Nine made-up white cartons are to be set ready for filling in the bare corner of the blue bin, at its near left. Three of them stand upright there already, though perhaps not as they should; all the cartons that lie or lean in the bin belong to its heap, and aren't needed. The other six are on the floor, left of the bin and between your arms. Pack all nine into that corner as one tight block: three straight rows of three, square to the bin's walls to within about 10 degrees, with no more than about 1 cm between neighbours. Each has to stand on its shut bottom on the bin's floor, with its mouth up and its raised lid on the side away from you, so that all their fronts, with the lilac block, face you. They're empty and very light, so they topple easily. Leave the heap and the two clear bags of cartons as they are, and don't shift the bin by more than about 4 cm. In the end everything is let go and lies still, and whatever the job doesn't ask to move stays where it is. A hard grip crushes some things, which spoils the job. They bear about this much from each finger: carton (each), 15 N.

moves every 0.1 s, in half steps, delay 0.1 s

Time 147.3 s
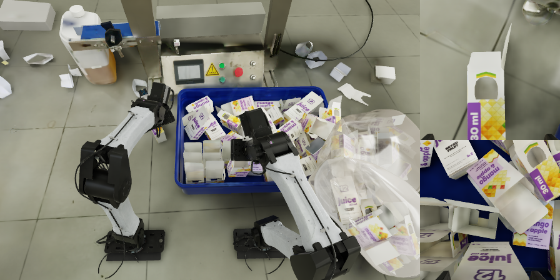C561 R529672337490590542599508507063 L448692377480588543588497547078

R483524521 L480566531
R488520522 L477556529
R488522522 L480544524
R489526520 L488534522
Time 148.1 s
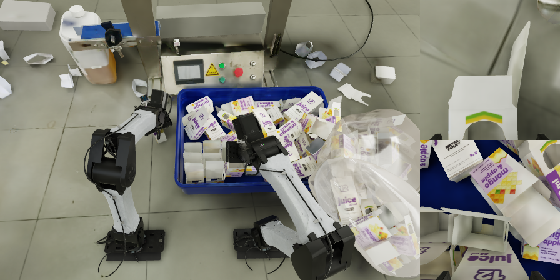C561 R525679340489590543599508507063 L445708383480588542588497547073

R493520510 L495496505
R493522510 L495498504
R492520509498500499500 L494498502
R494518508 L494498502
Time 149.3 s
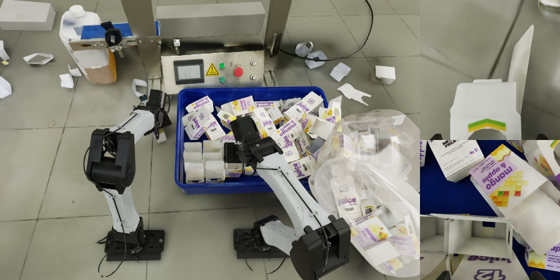C561 R524684341490590542599508507063 L444708384482589543588496546073

hold
hold
hold
hold
R501498502500500500507 L500498500500500500468
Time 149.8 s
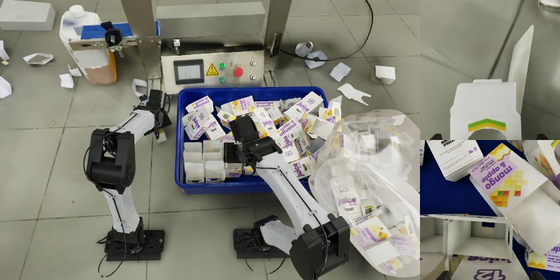C561 R524685341490590542599508507063 L444708384482589543588496546073

R501498502500500500507 L500498500500500500468
L500498500500500500483
hold
hold
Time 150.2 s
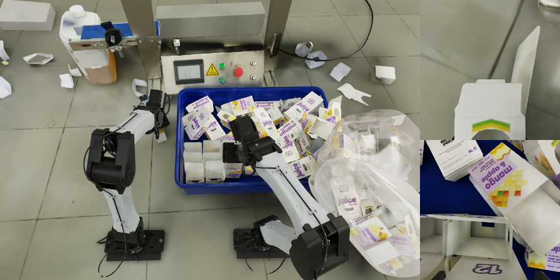C561 R524685341490590542599507507070 L444708384481589543588496546043

hold
R499492498498500499500
R500486494
R499474490495500497500
R499468484493500496500
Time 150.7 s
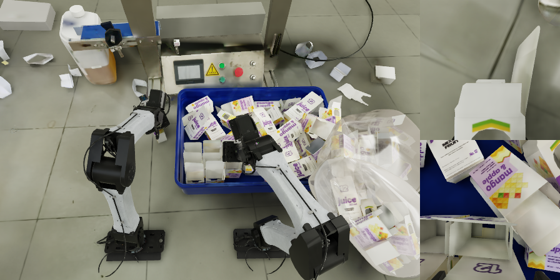C561 R524683341490590542599507507070 L444708384481589543588496546043

R499452482491500498500 L499492496498500501500
R501444481491502498500 L499486490496500501500
R499444482488504501500 L497466490
R495452481485508504500 L498446492
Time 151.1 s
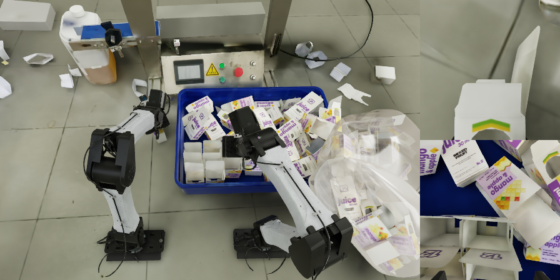C561 R523674342490590542599508507070 L444708383481589542588497546043

R490466480479512508500 L495428497502506508500
R483474478476514511500 L494416500510510512500
R477480477473516516500 L490416495512516520500
R473482479472516518500 L487420489513520523500
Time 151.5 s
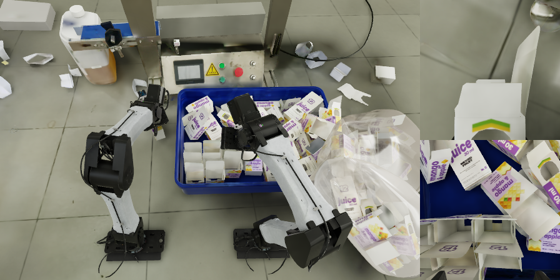C561 R522666343489592539599512501070 L444699383481588543590498544043

R469488478469518521500 L487424485515524529500
R467492478467520522500 L487434477514526534500
R463494479467522522500 L488440472517528537500
R461496480465524524500 L489440476519530538500
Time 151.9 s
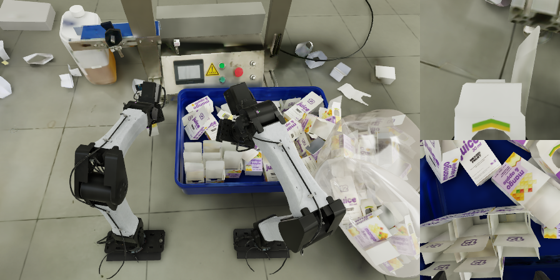C561 R517663343484594530597520489070 L441688380476582552594506534043

R457496479465524524500 L491438476522532540500
R457498479463524525500 L490434480524534541500
R453498480463524525500 L491434477524536541500
R453498482462524526500 L493434477527536542500
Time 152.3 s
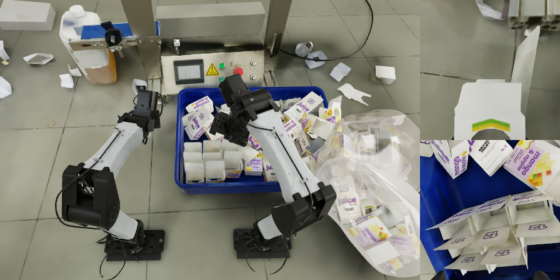C561 R512661344477595521593528475070 L439681374472573562596520520043

R451498483462526526500 L495436474527536542500
R451498483460526526500 L497438474527536542500
R449500483460526526500 L499440473529536542500
R449498483460524526500 L498440471529536542500
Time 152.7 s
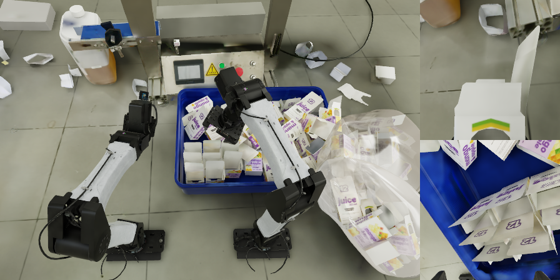C561 R505661345468594511585534459070 L437674367472561574593537506043

R448498484459524524500 L500442471529536542500
R448496484457524525500 L504442472529538542500
R446494486457526525500 L506446471530538541500
R448494486457526525500 L506450469529536542500
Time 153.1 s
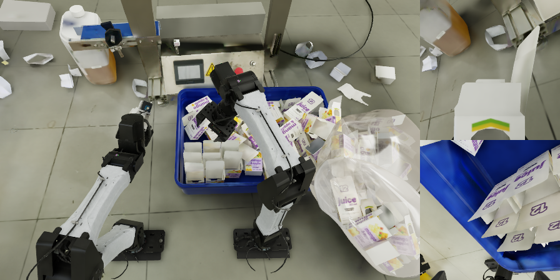C561 R498661347458591502575535443070 L435668360474547585584555495043

R448492486457524525500 L510450470529538542500
R448492486457524525500 L515450471530538539500
R447490488455524525500 L518454470530538539500
R447490490455522525500 L522458469530538539500
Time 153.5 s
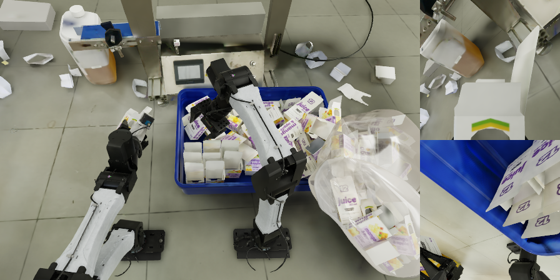C561 R491660348448585494562533429070 L434663353481532593570570490043

R447488490455522525500 L524458468530538541500
R449486490455522523500 L526458468530538541500
R451484489457520523500 L531460468530536541500
R452484493457520523500 L535464469530536539500
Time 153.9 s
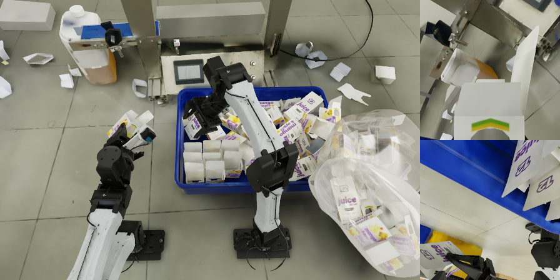C561 R484659350439578488550527418070 L434659347491518598554584490043

R454484492456518521500 L537468471527534538500
R455484494458516520500 L535468469527532538500
R457484494460514520500 L535470471526530534500
R462486490463512517500 L532476474523528531500
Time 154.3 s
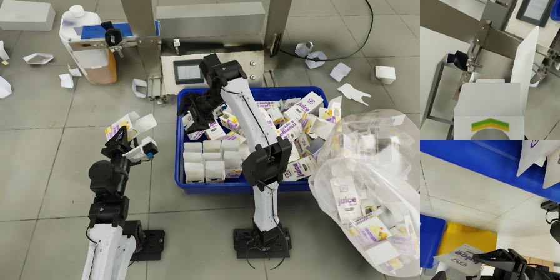C561 R478658352431570484540518410070 L437654341502504600537593496043

R470488490469508515500 L530482483519522524500
R472490489475506513500 L527484486516518518500
R474492491476504511500 L525486487515516516500
R473492491478504510500 L523484485515516516500
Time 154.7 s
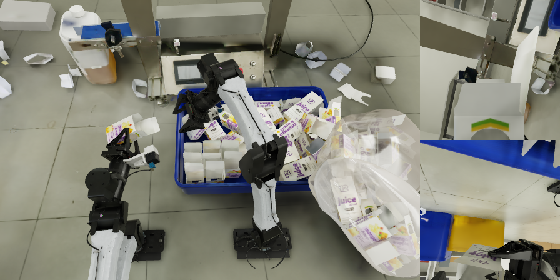C561 R474656352427565481534511407070 L439652338510498599526597500043

R473494491478502510500 L520486488515514515500
R474496489480502510500 L518488491513512511500
R476496488482500509500 L517492493510510507500
R482498488485500506500 L513492494510508505500
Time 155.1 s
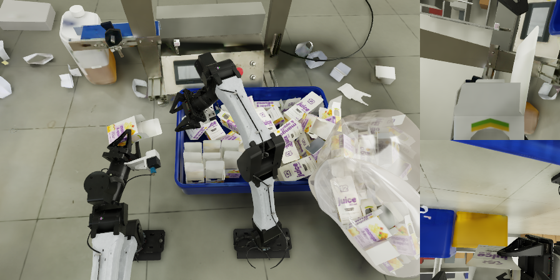C561 R471656352424562480531507405070 L441651337515494599520598503043

R487500489487498506500 L509492495507506504500
R490500488489498505500 L507494496507504502500
R493500490489498505500 L505494496506504500500
R492498488489498505500 L506496498506504500500
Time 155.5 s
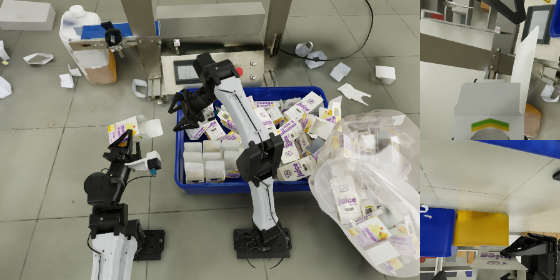C561 R470656352424561479531506405070 L442650336517493598518598504043

R492500488489498505500 L504496499
R495500489488498503500 L502496499
R497504490492498502500 L502496499
R498504492494498500500
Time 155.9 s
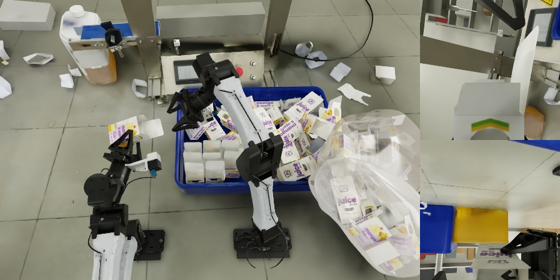C561 R469655352423559478531505405070 L442650336518490598517598507043

R500500494
R501500496
hold
hold
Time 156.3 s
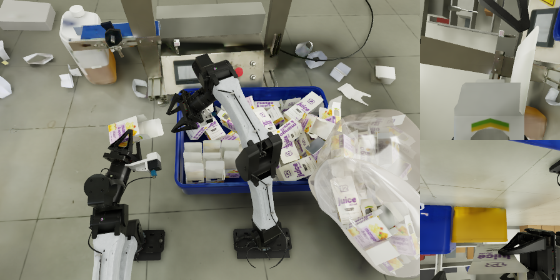C561 R469655351423559475532502405070 L442650336518490598517598507043

hold
hold
hold
hold
